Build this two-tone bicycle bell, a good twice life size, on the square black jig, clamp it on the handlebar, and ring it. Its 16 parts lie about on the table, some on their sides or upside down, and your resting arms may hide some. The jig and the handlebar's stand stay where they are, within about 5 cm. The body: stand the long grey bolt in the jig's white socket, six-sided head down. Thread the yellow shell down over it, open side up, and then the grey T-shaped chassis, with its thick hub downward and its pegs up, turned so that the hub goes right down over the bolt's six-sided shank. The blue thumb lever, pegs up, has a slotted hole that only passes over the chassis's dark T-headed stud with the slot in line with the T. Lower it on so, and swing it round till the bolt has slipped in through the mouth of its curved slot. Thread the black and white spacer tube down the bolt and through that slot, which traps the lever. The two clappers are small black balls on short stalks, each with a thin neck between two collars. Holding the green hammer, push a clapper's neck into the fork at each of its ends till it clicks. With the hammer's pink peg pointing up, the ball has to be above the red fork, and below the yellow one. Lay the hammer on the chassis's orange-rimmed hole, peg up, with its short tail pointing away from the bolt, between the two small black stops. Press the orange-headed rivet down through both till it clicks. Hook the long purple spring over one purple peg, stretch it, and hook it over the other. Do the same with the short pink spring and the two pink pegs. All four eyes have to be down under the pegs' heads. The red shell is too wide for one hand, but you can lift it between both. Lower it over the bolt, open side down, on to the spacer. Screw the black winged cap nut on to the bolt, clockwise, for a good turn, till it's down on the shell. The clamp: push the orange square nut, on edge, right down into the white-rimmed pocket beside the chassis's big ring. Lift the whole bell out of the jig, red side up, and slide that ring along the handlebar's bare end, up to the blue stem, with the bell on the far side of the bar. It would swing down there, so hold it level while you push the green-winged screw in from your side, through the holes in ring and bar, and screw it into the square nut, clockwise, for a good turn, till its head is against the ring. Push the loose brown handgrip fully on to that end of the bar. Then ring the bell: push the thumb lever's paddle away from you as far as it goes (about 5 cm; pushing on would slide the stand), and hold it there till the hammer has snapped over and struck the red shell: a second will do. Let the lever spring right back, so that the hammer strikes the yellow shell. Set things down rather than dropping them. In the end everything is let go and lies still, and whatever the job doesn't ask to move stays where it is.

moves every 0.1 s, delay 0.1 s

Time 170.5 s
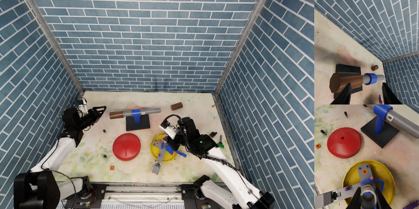C551 R515672336442570542558498582021 L426667377549528583555416496045

R500499502500500499490
R500499503498500499490
R500499503
R500496502
R500492501
R500491500
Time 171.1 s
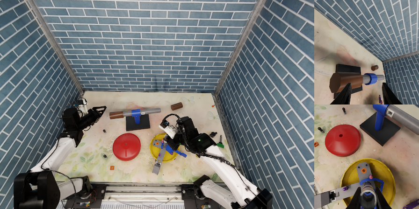C551 R515674337444572540558499582021 L426667377549528583555416496045

R500491500
R499492500
R499495499
R499498498
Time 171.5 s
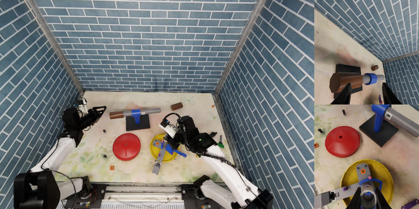C551 R515672337444572541558499581021 L426667377549528583555416496045

R499499498
R499499499
hold
hold
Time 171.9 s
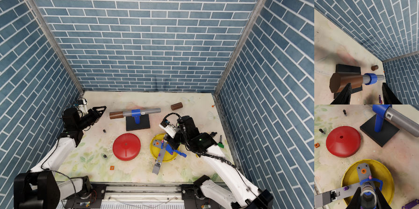C551 R515672337443572541558499582021 L426667377549528583555416496045

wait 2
R500502500
R500505500500500499490
R500508500
R500511500
R500511500
R500514500
R500515500
